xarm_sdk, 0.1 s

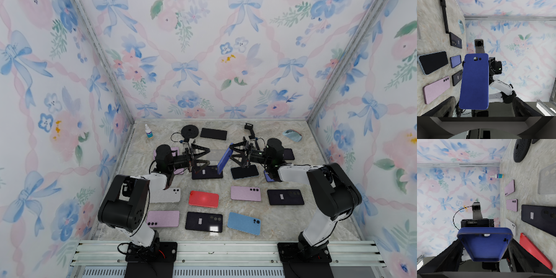R 368 -27 188, 27 96 -9, -5 -8 -100, 70. L 325 84 213, 22 -98 0, 0 0 100, 91. Camera -117 75 885, 63 0 -78, 0 -100 0
right.set_servo_cartesian([368.3, -27.5, 187.7, -95.1, 1.4, -16.0])
right.set_gripper_position(645)
left.set_servo_cartesian([325.1, 83.8, 213.2, 90.0, -0.1, 12.6])
left.set_gripper_position(842)

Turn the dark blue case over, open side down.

right.set_servo_cartesian([361.5, -25.9, 212.1, -89.9, 0.1, -12.4])
right.set_gripper_position(272)
left.set_servo_cartesian([325.0, 83.9, 213.0, 90.0, -0.2, 12.6])
left.set_gripper_position(850)
